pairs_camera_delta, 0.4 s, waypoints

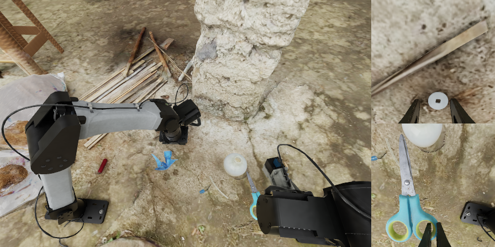R 223 213 419, 1 36 93, 98 -18 6, 8. L -39 66 681, 5 34 94, 100 4 -7, 40. Camera 622, -4 -53 -84

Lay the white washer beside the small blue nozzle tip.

R: position x=+0 y=+0 z=+0 grip=-8 | L: position x=+0 y=+7 z=+7 rotation rx=-0.8 ry=-0.6 rz=+0.8 grip=-10
